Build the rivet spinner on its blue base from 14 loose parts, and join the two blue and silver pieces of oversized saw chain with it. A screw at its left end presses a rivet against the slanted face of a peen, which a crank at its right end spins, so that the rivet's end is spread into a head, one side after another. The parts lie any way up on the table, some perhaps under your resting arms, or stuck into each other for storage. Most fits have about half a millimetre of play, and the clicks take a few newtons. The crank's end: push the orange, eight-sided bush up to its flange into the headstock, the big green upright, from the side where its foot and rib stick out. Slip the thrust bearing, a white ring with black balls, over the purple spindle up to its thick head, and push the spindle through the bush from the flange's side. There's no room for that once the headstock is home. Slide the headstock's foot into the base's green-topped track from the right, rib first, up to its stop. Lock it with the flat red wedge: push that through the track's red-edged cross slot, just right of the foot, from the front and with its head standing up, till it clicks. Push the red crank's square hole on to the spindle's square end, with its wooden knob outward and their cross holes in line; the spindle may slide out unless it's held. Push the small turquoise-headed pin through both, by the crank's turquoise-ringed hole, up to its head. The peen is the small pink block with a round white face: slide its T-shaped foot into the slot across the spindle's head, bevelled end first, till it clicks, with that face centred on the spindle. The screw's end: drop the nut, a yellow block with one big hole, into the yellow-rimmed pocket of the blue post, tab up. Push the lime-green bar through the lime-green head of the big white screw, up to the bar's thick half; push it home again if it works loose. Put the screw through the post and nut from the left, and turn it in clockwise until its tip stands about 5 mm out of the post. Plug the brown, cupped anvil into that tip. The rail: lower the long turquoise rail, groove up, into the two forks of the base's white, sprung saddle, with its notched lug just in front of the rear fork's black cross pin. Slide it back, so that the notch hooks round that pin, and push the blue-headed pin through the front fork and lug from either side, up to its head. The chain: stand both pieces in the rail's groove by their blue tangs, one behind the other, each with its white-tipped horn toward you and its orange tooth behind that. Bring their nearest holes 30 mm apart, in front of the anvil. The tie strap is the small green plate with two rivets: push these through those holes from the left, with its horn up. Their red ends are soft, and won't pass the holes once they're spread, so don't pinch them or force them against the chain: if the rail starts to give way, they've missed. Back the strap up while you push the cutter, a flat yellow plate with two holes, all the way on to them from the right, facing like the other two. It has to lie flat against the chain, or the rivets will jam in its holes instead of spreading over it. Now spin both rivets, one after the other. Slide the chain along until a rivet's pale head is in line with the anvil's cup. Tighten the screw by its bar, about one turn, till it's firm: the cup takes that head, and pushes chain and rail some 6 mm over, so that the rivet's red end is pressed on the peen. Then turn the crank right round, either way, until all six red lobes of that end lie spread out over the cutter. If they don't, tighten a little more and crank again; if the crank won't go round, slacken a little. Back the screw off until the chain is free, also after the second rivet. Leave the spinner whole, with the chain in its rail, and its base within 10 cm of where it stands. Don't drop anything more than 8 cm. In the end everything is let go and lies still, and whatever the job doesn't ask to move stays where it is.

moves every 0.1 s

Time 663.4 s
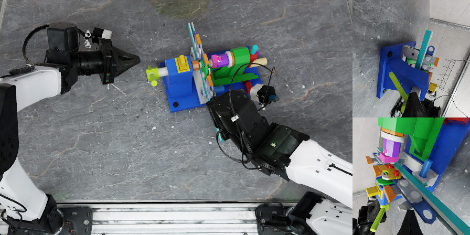C571 R515675320472564571537576446000 L470682352590535525526409531000

hold
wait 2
R499500505
R498500510
R498500513
